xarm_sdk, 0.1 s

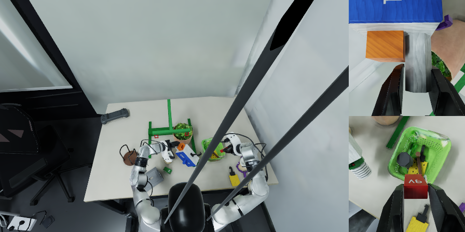R 332 -266 203, 45 33 -83, 51 -86 -7, 26. L 397 10 183, 44 -74 -51, 26 64 -72, 24. Camera -59 41 1023, 62 -3 -78, -6 -100 -1
right.set_servo_cartesian([332.5, -265.5, 203.1, -175.0, -33.7, 27.7])
right.set_gripper_position(265)
left.set_servo_cartesian([397.3, 9.8, 182.5, -125.1, 28.3, -168.1])
left.set_gripper_position(248)

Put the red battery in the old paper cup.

right.set_servo_cartesian([324.9, -307.0, 186.9, -178.4, -27.9, 23.9])
right.set_gripper_position(0)
left.set_servo_cartesian([397.4, 9.9, 182.7, -125.1, 28.3, -168.0])
left.set_gripper_position(0)
